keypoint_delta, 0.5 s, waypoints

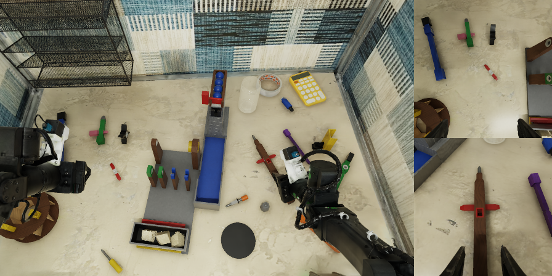R 213 778 314, -28 66 70, 93 1 36, 41. L -330 622 260, 5 87 49, 100 0 -10, 78. Camera 827, -1 87 49, 100 1 0

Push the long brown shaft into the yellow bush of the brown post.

R513490467502514485492515486 L500500500496500501505500500
